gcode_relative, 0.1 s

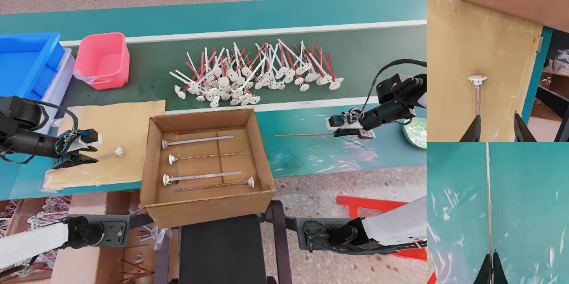R 348 -465 79, -1 26 -97, 100 1 -1, 2. L 240 405 126, 7 -35 -93, -95 -32 5, 35. Camera 96 1 613, 37 1 -93, 1 -100 -1

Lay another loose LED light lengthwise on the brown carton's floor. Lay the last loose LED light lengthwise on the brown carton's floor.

T1 G91 G1 X0.0 Y0.0 Z0.0 A0.1 B-0.1 C0.0 S0.0
T2 G91 G1 X2.2 Y9.2 Z-2.7 A0.1 B-0.3 C-0.2 S36.4
